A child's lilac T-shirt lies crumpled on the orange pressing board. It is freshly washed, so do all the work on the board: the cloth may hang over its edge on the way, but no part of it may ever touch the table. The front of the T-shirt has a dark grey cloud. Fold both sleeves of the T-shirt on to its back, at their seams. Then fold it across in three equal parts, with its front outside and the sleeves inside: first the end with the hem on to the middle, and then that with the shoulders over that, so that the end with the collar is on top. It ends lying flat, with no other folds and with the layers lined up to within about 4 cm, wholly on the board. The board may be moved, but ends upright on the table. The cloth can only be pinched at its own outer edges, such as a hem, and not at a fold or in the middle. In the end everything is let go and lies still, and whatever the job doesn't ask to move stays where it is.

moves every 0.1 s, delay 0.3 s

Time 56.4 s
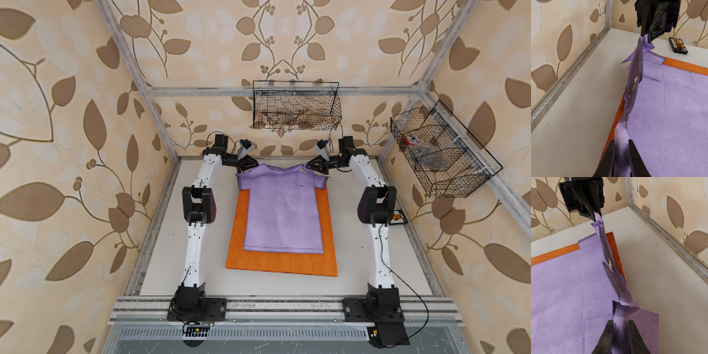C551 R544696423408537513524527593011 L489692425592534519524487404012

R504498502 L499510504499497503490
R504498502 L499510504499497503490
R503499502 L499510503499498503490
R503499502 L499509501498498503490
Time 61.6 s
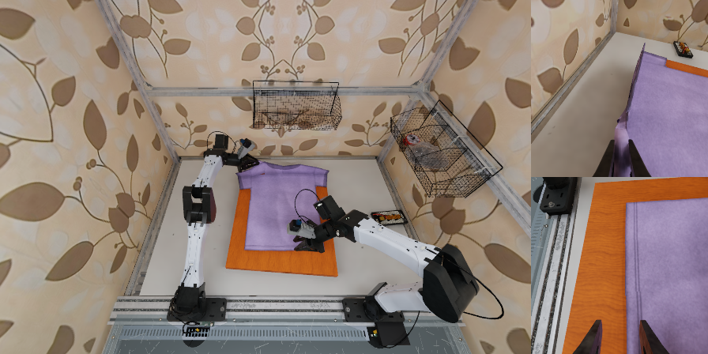C551 R526703329433574491499511599031 L489692426592534521526489404012

R497497502503500501500 L499508499497499502490
R498498499 L499508499497499502490
R498498499 L499508499497499502490
R498498499 L499507499498499502490
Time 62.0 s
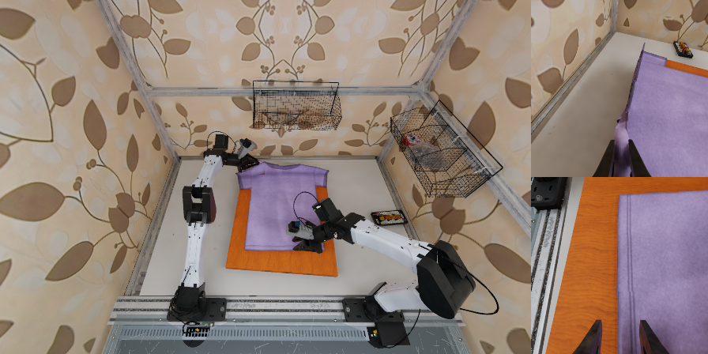C551 R525704331432573494500508600031 L489692426592534521526489404012

R499499499 L499507499498499502490
L499508499497499502490
L499508499497499502490
R500498499 L499508499497499502490
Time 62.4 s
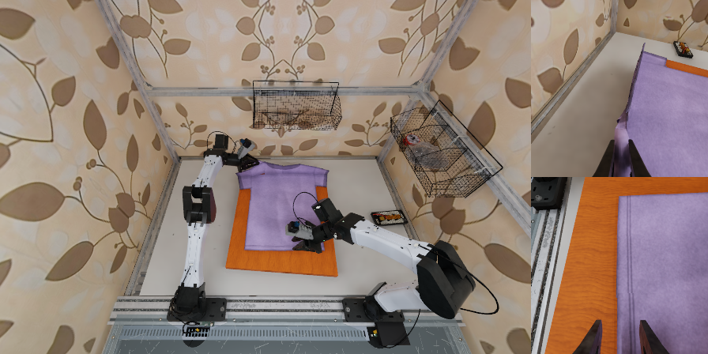C551 R524704331432573495499507600031 L489692427592534521526489404012

R500498499 L499508499497499502490
R500498499 L499508499497499502490
L499507499498499502490
L499507500
L499508499497499502490
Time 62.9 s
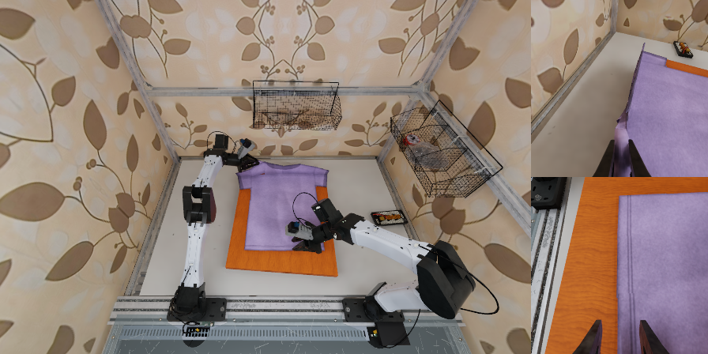C551 R524704331432573495499507600031 L489692427592534521526489404012

L499508499497499502490
L499507499497499502490
R501505501500499500500 L499508499497499502490
R501510502500497500500 L499507499
R501517501 L499507500
R500522501 L499507500
R500521500 L499507500
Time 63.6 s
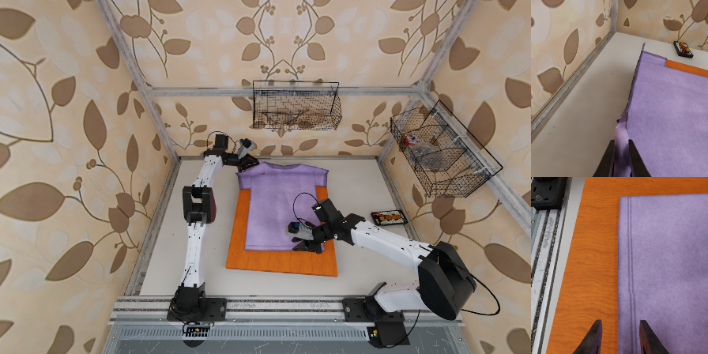C551 R524704330432573495499506600031 L489692427592534521526489404012

R499514502 L500507499
R498507503501499502493 L500507499
R498504503501499502493 L500507500
R499504502500499501495 L499507500
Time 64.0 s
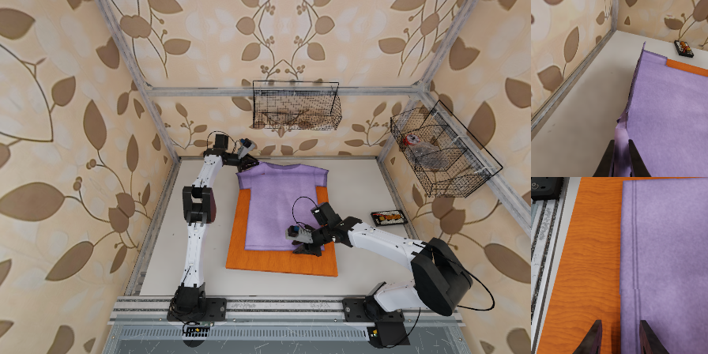C551 R525710330433574494498507600031 L489692426591535521527488404012

R499503502 L499507500
R499503501 L499507500
R500503501 L499507500
R500503501499499500489 L499507500
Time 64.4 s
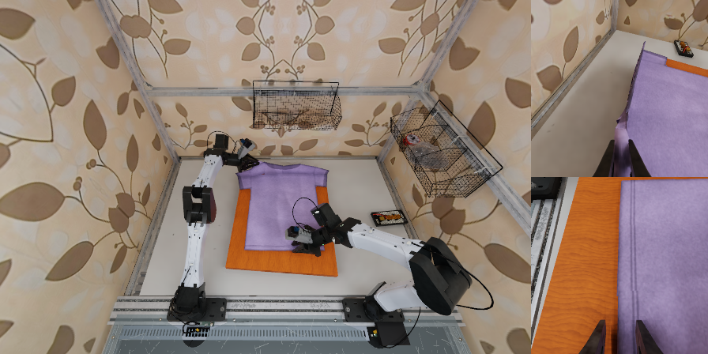C551 R525710330432573495498505600025 L489692426591535521527488404012

R500502500499499500489 L499507500
R499500500499499501494 L499507500
L499507500
L499507500
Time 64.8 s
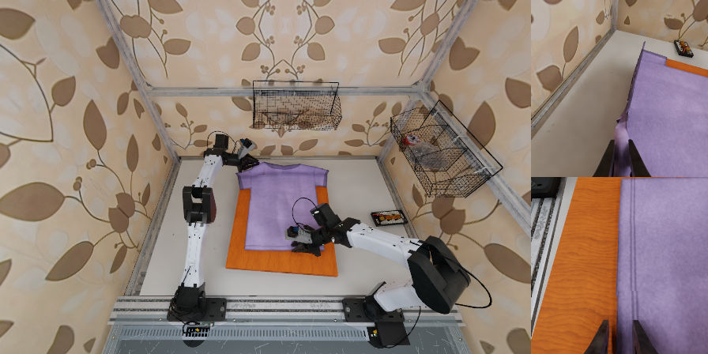C551 R525711330433574494497505600014 L489692426591535521527488404012

L499507500
R500499501500500500485 L499507500
R500499501500500500485 L499507500
R500499501500500500489 L499507500
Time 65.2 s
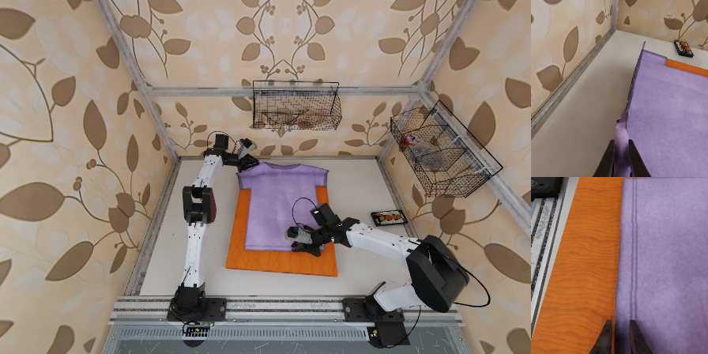C551 R524711330432573493497506600014 L489692426591535521527488404012

R499499501500500500489 L499507500
R499499501500500500489 L499507500
L499507500
R499498501 L499507500
R500498501 L499507500
L499507500
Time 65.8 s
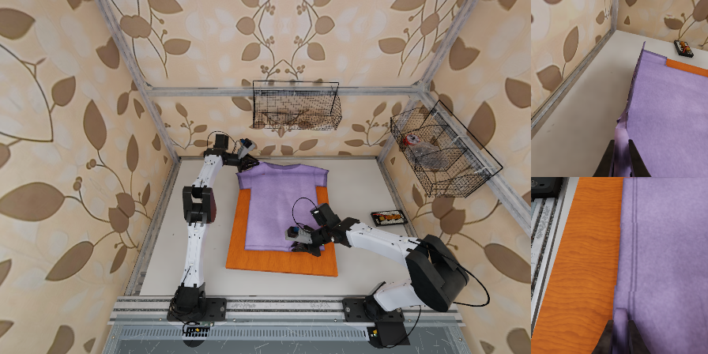C551 R524711330432573493496506600012 L489692426591535521527488404012

L499507500
L499507500
L499507500
L499507500
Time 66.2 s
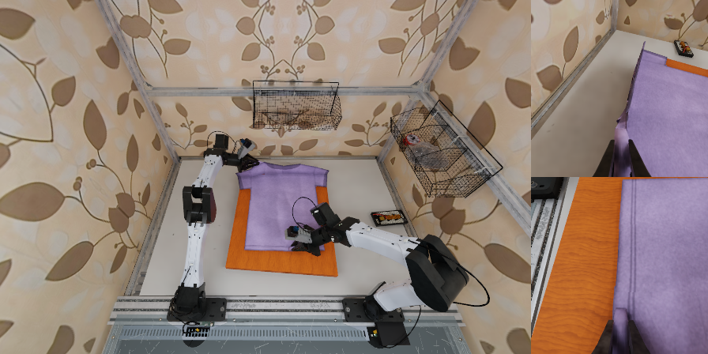C551 R524711330432573493496506600011 L489692426591535521527488405012

R500497497 L499504500
R500494494 L499501500
R499494484 L499501499497500501490
R499493476 L500502497496501501490
R499497468 L501507493494502500490
R501504464 L501513489493503500490
R502507473499503498490 L501515489492503500490
R502507481500504498490 L501518490493503500490
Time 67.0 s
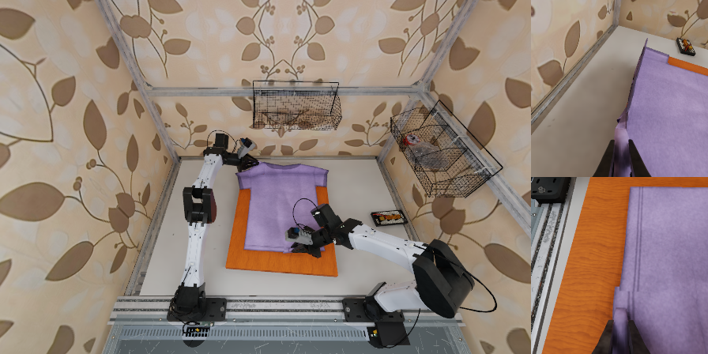C551 R524708327431572493495505600011 L488693426590538521529485405012

R502506491500504498490 L501517494494502500490
R502506495500503498490 L501516495496502500490
R502505497500503498490 L501515497497502500490
R503505497 L501508499
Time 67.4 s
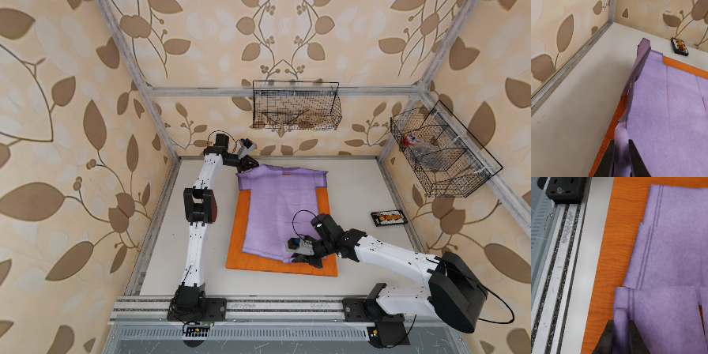C551 R524708318431572492495506600011 L488693424590539518527480406012

R502505497 L501506501
R502505497 L501506501
R502504498 L501506500
R502502500 L500505501
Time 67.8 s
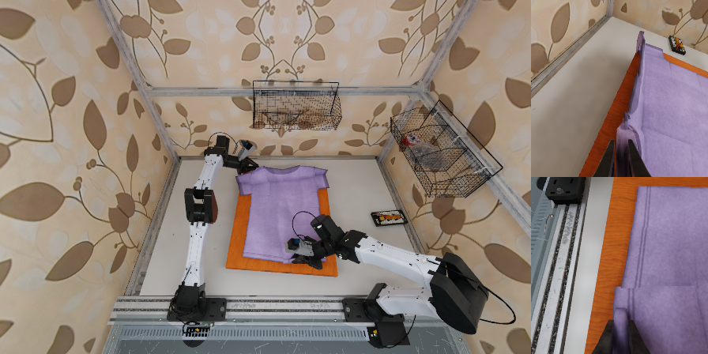C551 R524708318431572492496507600011 L488696423590541516527475407012

L500506501
L500506501
L500505501
L500505501
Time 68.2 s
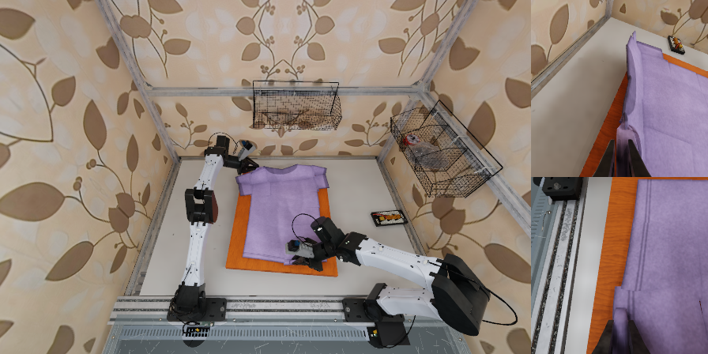C551 R524709317432573494498506600011 L489696423590540515526476407012

L500505501
L500505501
L500505501
L500505501
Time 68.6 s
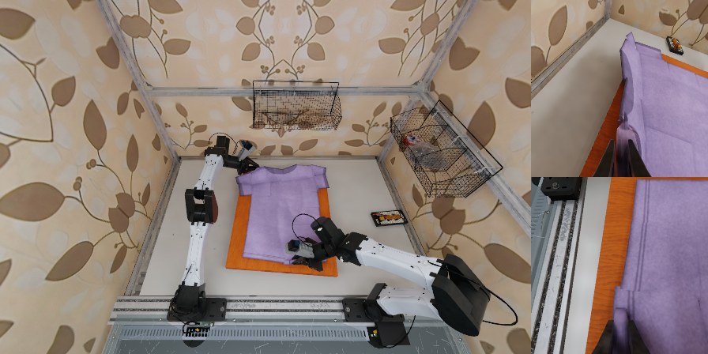C551 R524710317432573494498506600011 L489696422591539515525476406012

L500505501
L500505501
L500505501
L500505501
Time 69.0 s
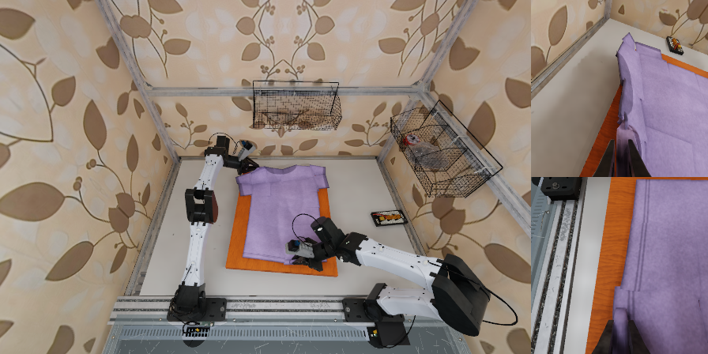C551 R524710317432573494498506600011 L489696422591539515525476406012

L500505501
L500505501
L500505501
L500505501
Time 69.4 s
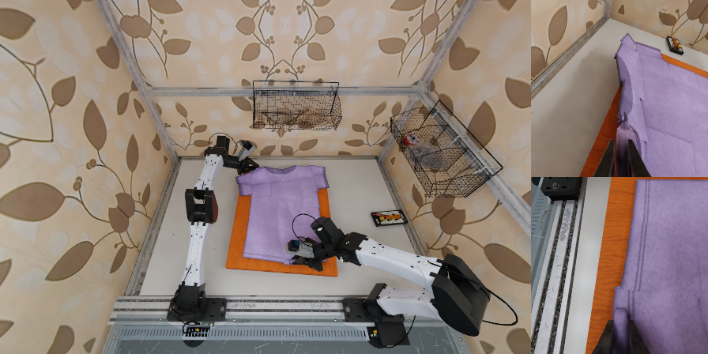C551 R524710317432573494498506600011 L489696422591539515525476406012

L500505501
L500505501
L500505501
L500505501
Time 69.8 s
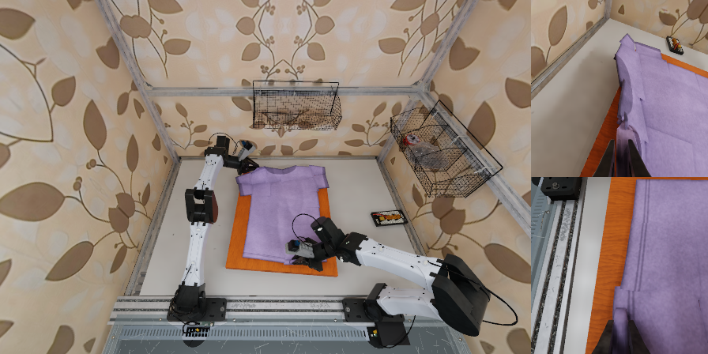C551 R524710317432573494498506600011 L489696422591539515525476406012

L500505501501500500521
L500505501501500500521
L499504501500499501517
L501487501502500498500
L503477501504501496500
L503476501504501496500
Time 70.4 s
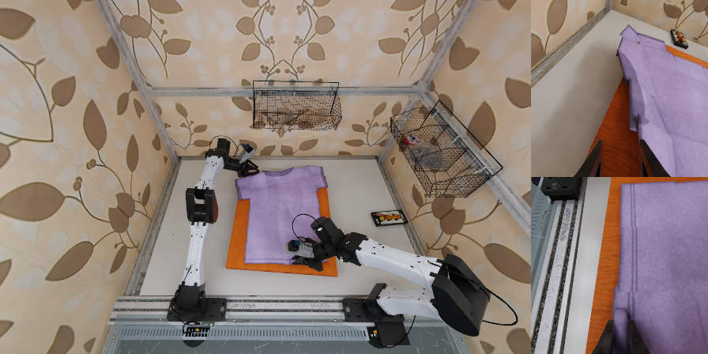C551 R524710317432573494498506600011 L488702422589543514527475407031

L503477500503501496500
L502480500503501496500
R500500500500499500521 L502481499503501497500
R499500500500499500521 L501480500505500498500
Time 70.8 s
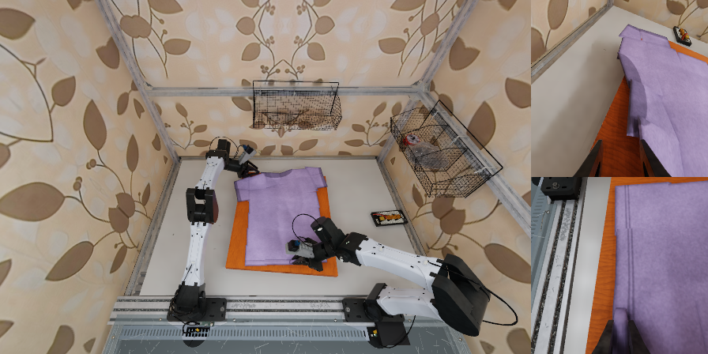C551 R524710317432573494498506600011 L488702423589543515527476407032

R499500500500499500517 L500476501507500498500
L500471502508500499500
R500496500 L500465503517500498500
R500493500 L500464502525500497500
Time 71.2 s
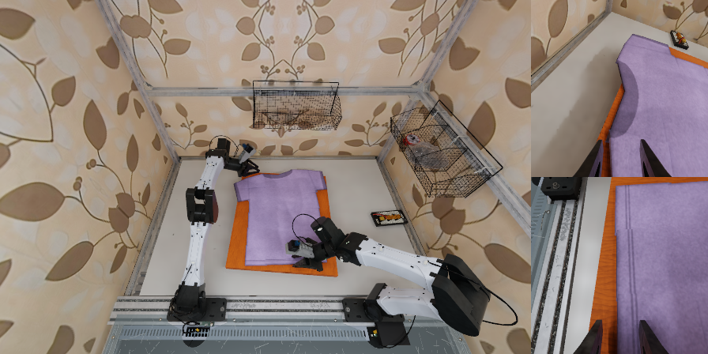C551 R524710317432573494498506600031 L489700423590541515526477406032

R499486501 L498463501521493499500
R497478502 L497457507517486500500
R496459504 L493465509507476503500
R497447503 L488478508498469506500
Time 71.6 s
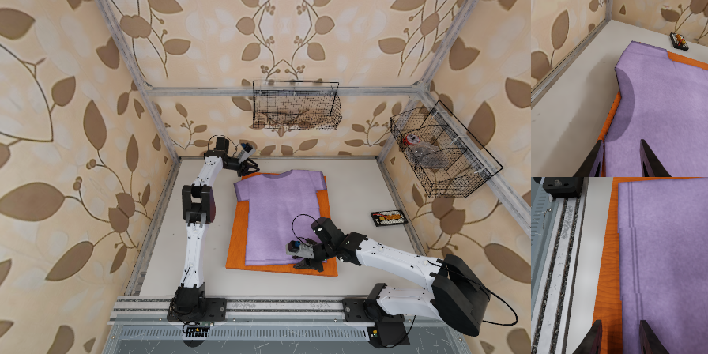C551 R525710317433574493497507600031 L488695421590538519526485405032

R500447505501507501500 L483489504490465508500
R503455504500513499500 L478494503485463510500
R513476515498525497500 L472497498485461511500
R519488529498535495500 L467499493486460512500
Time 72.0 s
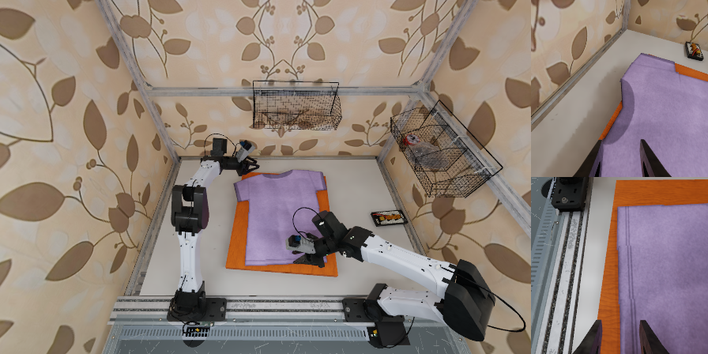C551 R523695319431572495497504600031 L487687418583541538546488412032

R529494551500542495500 L463502486490458512500
R535496565501546496500 L461501484493456513500
R542496578502547497500 L459502484495455514500
R544493583503545498500 L458499487497455514500
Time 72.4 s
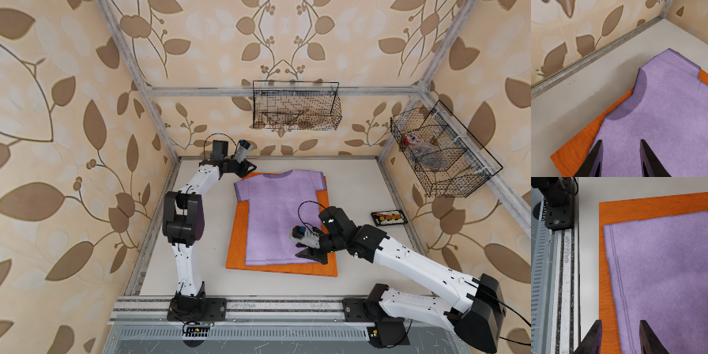C551 R527689323433573510521505598031 L482686412563556554573482434032

R543491586504541498500 L458499489498454514500
R542488588505539499500 L457501489498453515500
R542486587507538499500 L460503490497453515500
R543486586507537499500 L462505490496453516500
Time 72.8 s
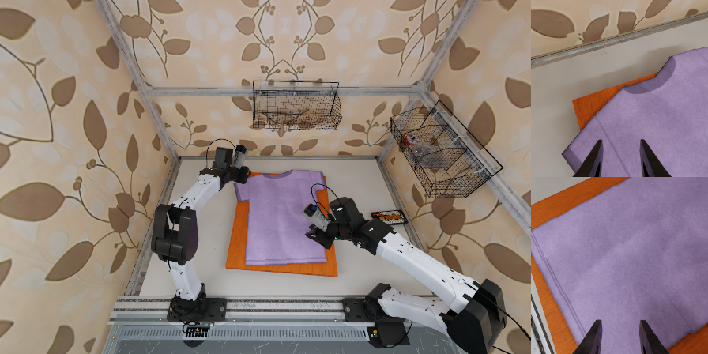C551 R542691345448577536561505579031 L475685404532566567593489466032

R544486586508539498500 L466523493497461513500
R546486586508541498500 L470538499499470510500
R545486582508543498500 L474549501499480508500
R545487577508545497500 L479550501499486507500
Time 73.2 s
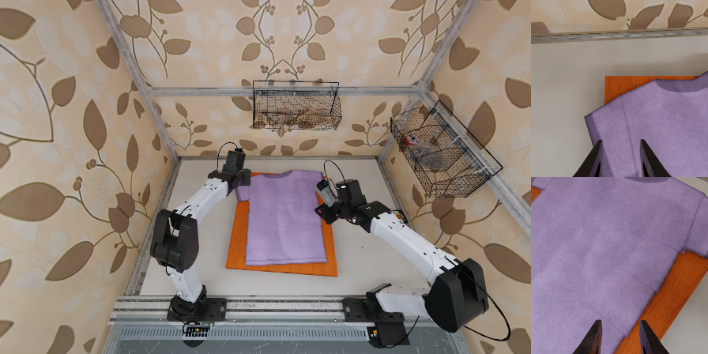C551 R552691365463578550583503556031 L471686400504571570600498497032

R540487563508547497500 L483530504501490505500
R536488551507549497500 L486510507504492504500
R528508532506540497500 L488502508505493504500
R522529518505531497500 L488504505503494504500
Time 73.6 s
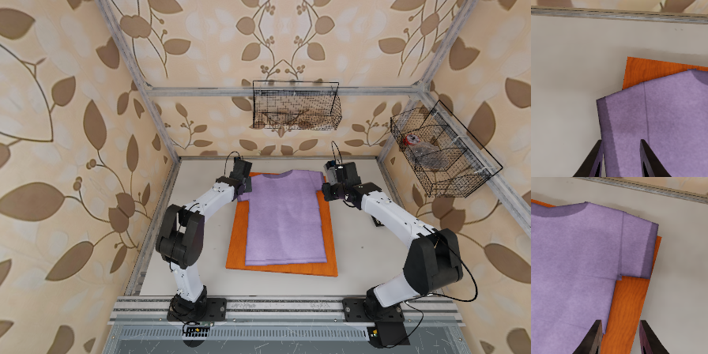C551 R563690388487578561598499522031 L468698398489574566599503512032

R514538506504520497500 L487506504502494504500
R509537505504513497500 L487507503501495504500
R506519508505509498500 L490507502501496504500
R504504510507507498500 L492507500500497503500
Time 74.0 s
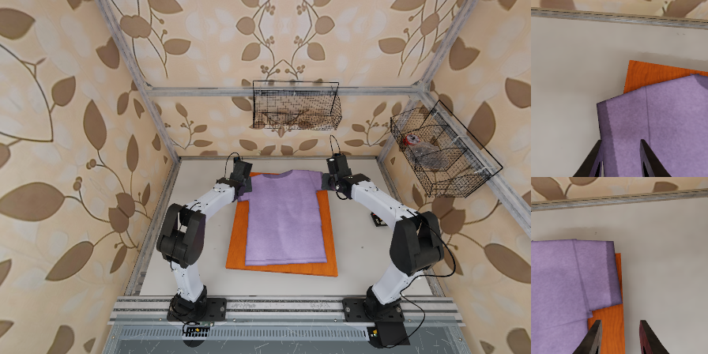C551 R570697397511577563599497487031 L467698399488572568599503514032

R503497510506506498500 L495505500500498502500
R504498507505505498500 L497502500
R504500506504505498500
R504500505503504497500
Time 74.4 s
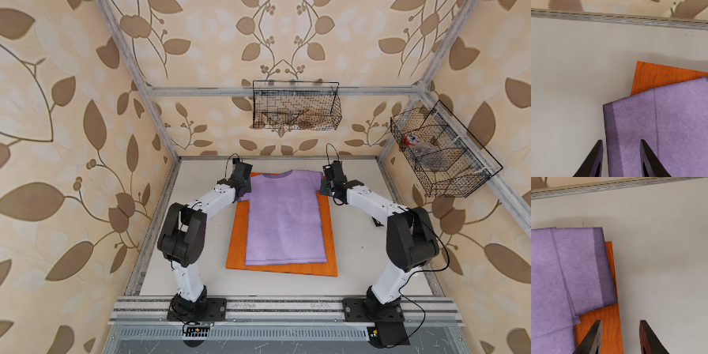C551 R570702397513577563598497483031 L466700399484571568598506517032

R503501504502504497500
R502503502501502498500
R502501501
R501499501
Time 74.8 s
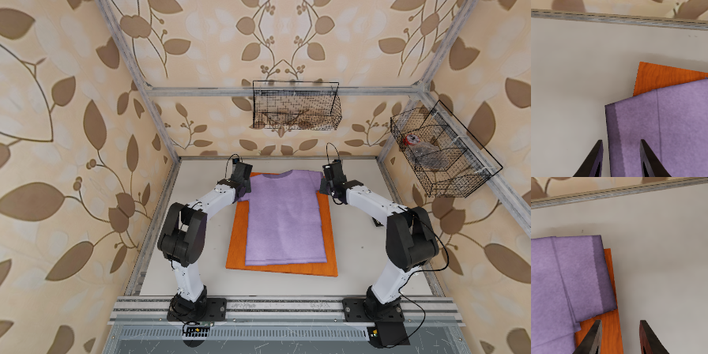C551 R571701398516575565598496480031 L465700399483571569598506518032

hold
hold
hold
hold
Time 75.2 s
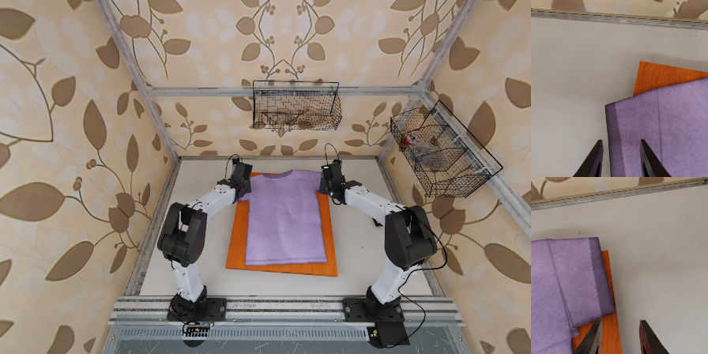C551 R571701399518574565598496479031 L465700399483571569598506518032

hold
R499502504499497500500 L500501498499499500500
R498502510500494500500 L499502496499498500500
R496505520499489500500 L498505492499496500500
R493506528500483501500 L497508488499494500500
R493503535500481501500 L497508486499493501500
R491497538502479502500 L497504487500493500500
R488492533503481502500 L499499490501494500500
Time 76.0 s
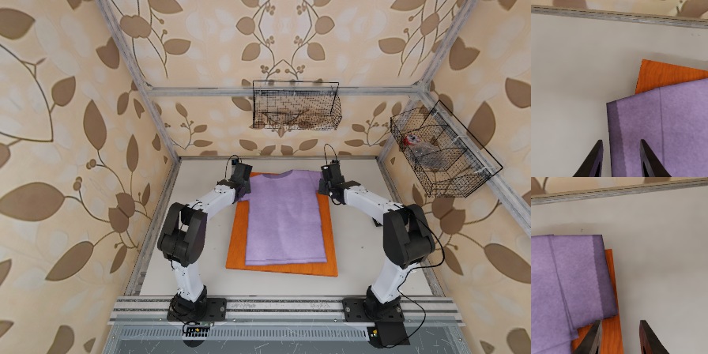C551 R570705401514575564599494485031 L464702398481572567598506521032

R488491525503484502500 L500496492502495500500
R490496516503489502500 L501498495502497501500
R493502512503492502500 L501502496
R496507510503495502500 L502506497
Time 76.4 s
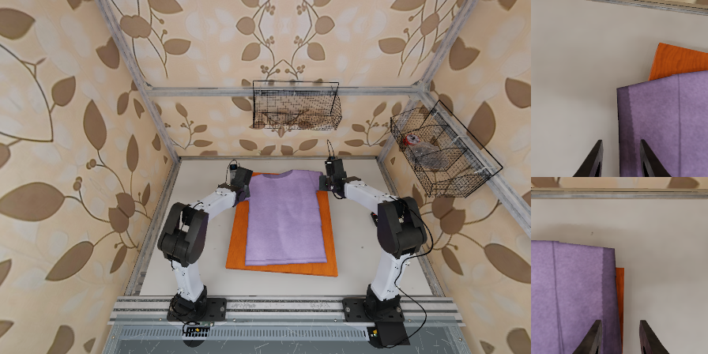C551 R570707409505576565600495499031 L462705395477573565596506527032

R498511507502496501500 L503508499
R500511504501497501500 L504505501
R500508503 L504502502
R500503504501498501493 L504500502502500500493
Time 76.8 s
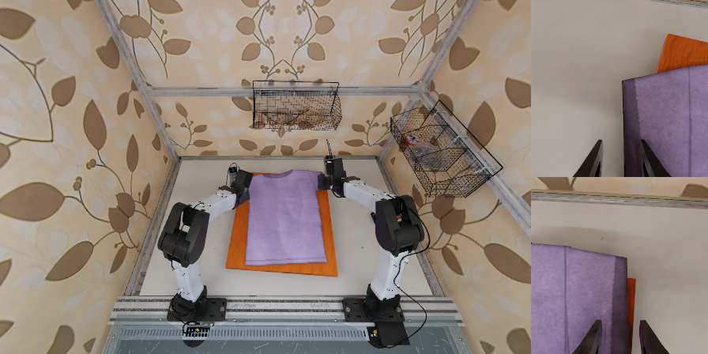C551 R568708411500575566600496504031 L462708393476573564596507528032

R500501504501498501493 L504499501502500501493
R500502503500498501495 L504499500
R501502502 L503500500
R501502502 L503500500
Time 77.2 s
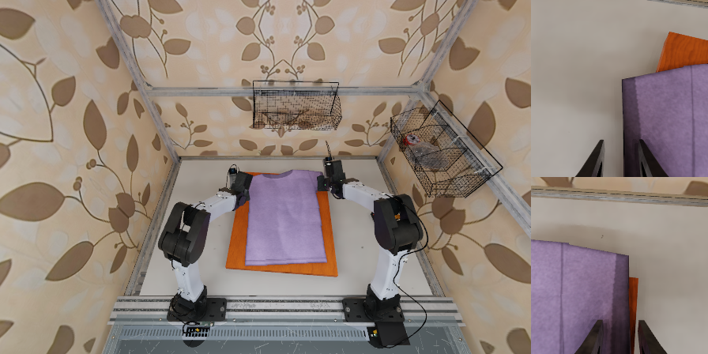C551 R568710412500574567600495505025 L462709394476572565596506529025

L503500500
R499499501500499501489 L502500500500500500489
R498499501501499501489 L501500500500500500489
R499499501500500500494 L500500500500500500494
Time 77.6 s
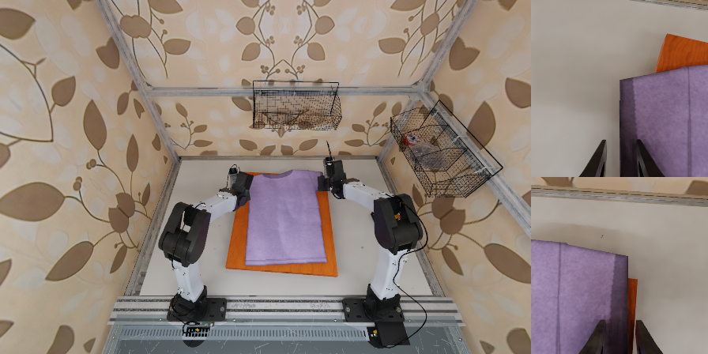C551 R568711412499575566600496506024 L462709394476572565596506529025

hold
hold
hold
R500498500500500500485 L500500500500500500486
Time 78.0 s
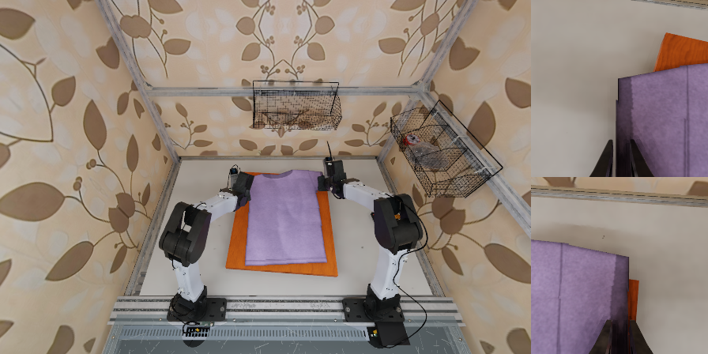C551 R568711412498574567600496507014 L463709394476572565596506529015

R500498500500500500485 L500500500500500500486
R499499500500500500489 L500500500500500500489
R499499500500500500489 L500500500500500500489
R500499500500500500489 L500500500500500500489
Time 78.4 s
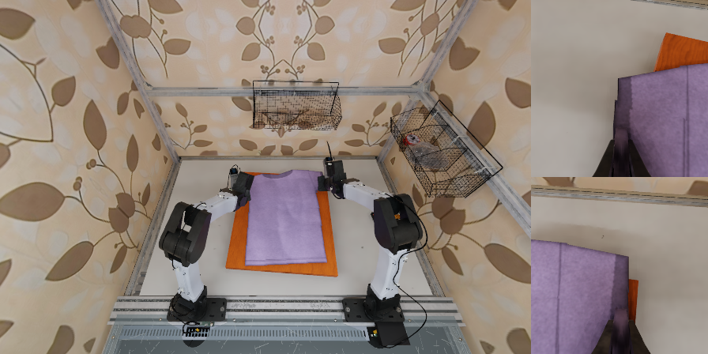C551 R568711412498575567600496507012 L463709394476571566596506529012

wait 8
L500492500501501503490
L500485500501501507490
L501467500503502517490
L502450501504504527490
L507440503503504535490
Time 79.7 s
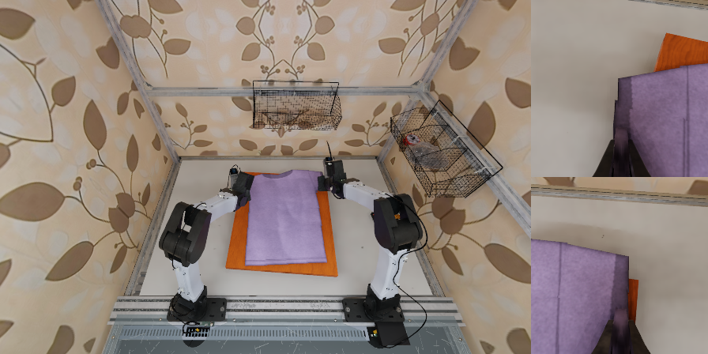C551 R568711412498575566600496507012 L463709393474571566595508529012

L508440502500503541490
L518457502497503541490
L525480500494503541490
L535501498492505535490
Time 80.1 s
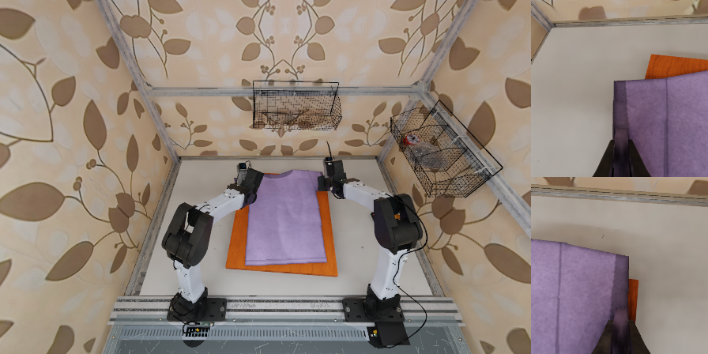C551 R568711412498575566600496507012 L467696395463561570593527525012

L542509499493507529490
L537519500493508520490
L531527502493508513490
L516527501493505508490
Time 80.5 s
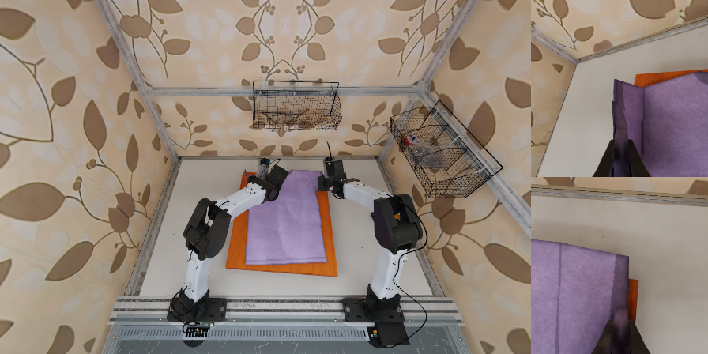C551 R568711412498575566600496507012 L481691398450548572580557518012

L508522502495504504490
L502509503497502502521
L501500503499502500521
L500500502499501500517
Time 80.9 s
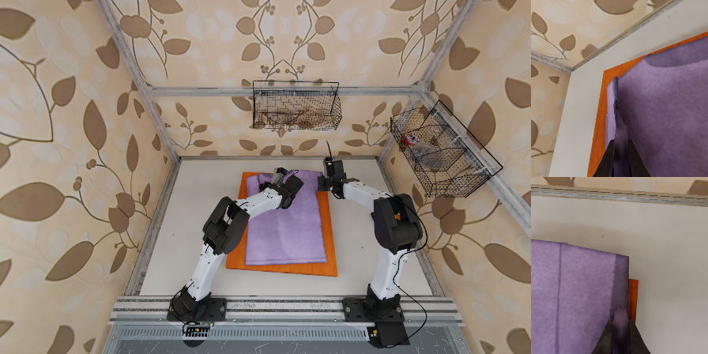C551 R568711412498575566600496507012 L492702397449547572572569505012

hold
hold
hold
hold
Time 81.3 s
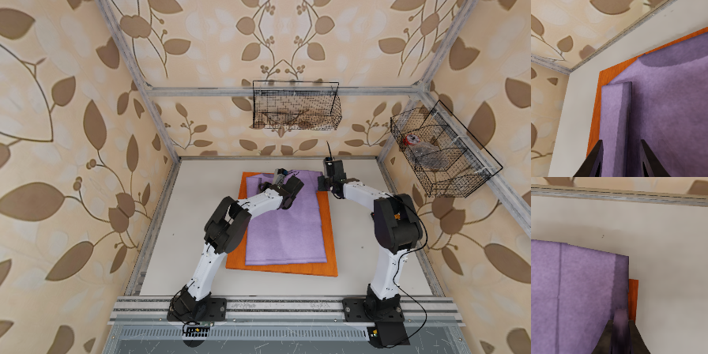C551 R568711412498575566600496507012 L493702398450547573573569506032

hold
L501498500
L503495501
R500492501502500497490 L507484501499500497500
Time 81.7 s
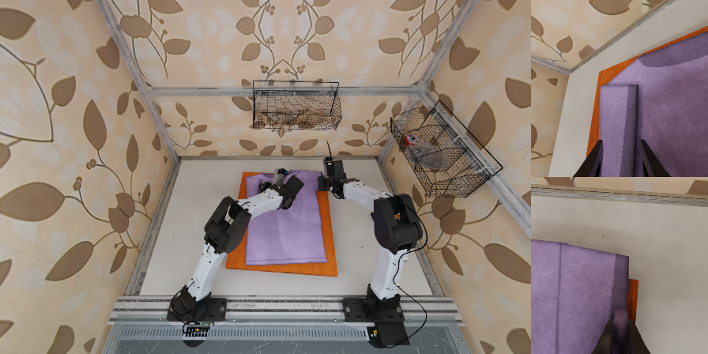C551 R568711412498575566600496507012 L493702398451547573572569505032

R500484501504499494490 L510473502500500495500
R500466501509498484490 L508464501499502488500
R500450500513497475490 L505459499498505482500
R492438498515497467490 L490464496496512476500
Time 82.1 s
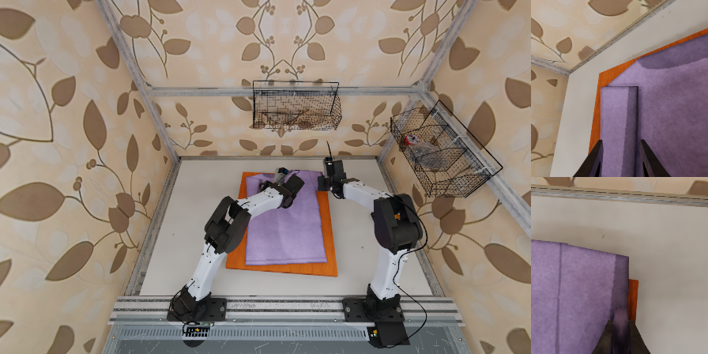C551 R568711412499575567600496507012 L494700399451548573573568504032

R488434498515497462490 L475462498497517470500
R478451495513497462490 L475468496496524471500
R471469491511498463490 L490473499496530473500
R462488488508497469490 L510482480495537478500
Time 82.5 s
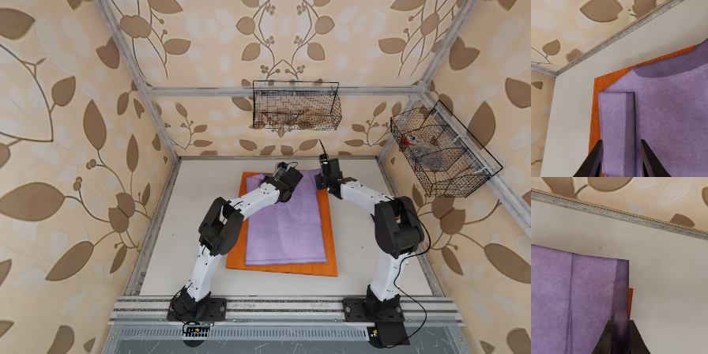C551 R564698413512564576595470511012 L491694397466561572584554493032

R455499489507495475490 L518488459494541483500
R460522492502495482490 L520488438494541486500
R467539494499495487490 L518481430496539487500
R482538497498497491490 L514480427497535487500
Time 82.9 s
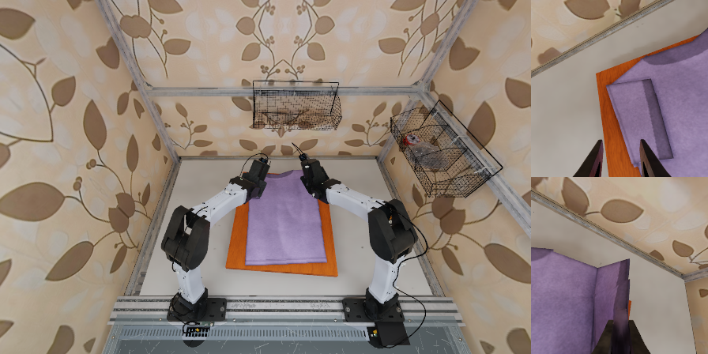C551 R549691409521552583580442516012 L482692391499572569588533467032

R492531499498498495490 L510484424497533489500
R499517499500500497521 L509490420495531491500
R500511498500500498521 L507494418494530492500
R501511497500501498517 L507496416493530492500
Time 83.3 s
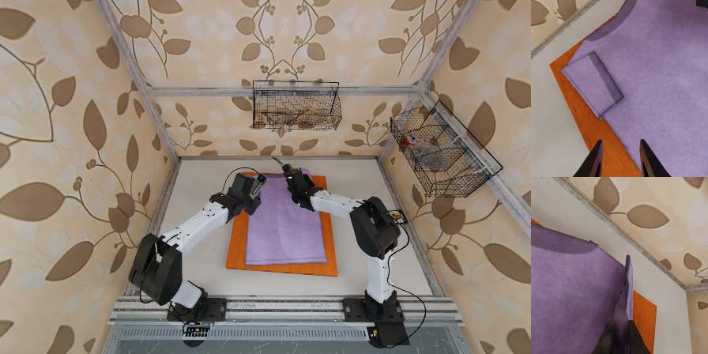C551 R541701408521552583572435523012 L485689372526574562577523440032

R502512496 L506498414492531492500
R500510495 L507499411491534492500
R497508495 L507501410489536492500
R494496494499501500500 L506502421488539492500
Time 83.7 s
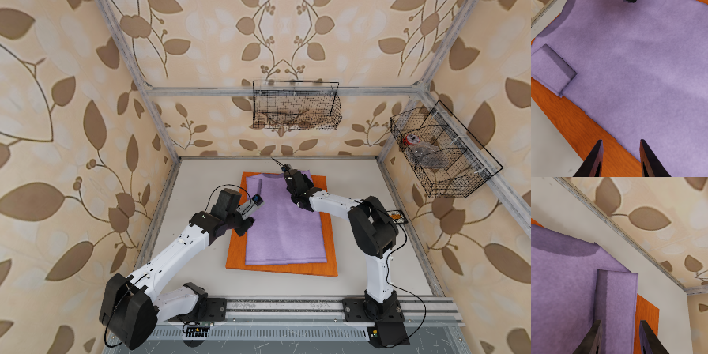C551 R540701408520551584572434522031 L485688349546574549560514421032

R491483494499501503500 L505504431487541492500
R495469495498498511500 L505522451489533493500
R499456496498495519500 L504537467493524493500
R514459495495487527500 L504539478496515494500
